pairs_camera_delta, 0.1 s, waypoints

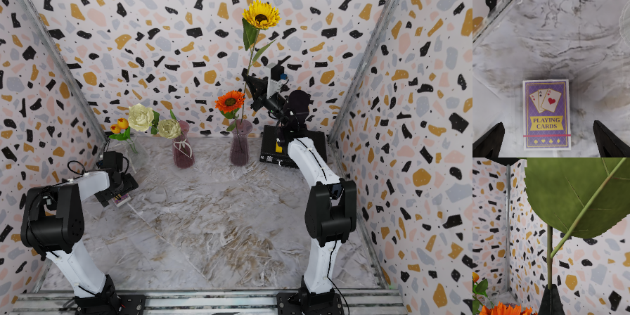R 39 -241 745, -69 -71 15, 69 -59 42, 1. L -477 139 977, -36 28 89, 73 -51 46, 97. Camera 888, 2 -65 -76

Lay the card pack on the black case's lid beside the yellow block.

R: position x=-2 y=+30 z=+50 rotation rx=-0.3 ry=+0.1 rz=-0.5 grip=-1 | L: position x=-5 y=+13 z=+19 rotation rx=+0.1 ry=+0.3 rz=+0.1 grip=+1
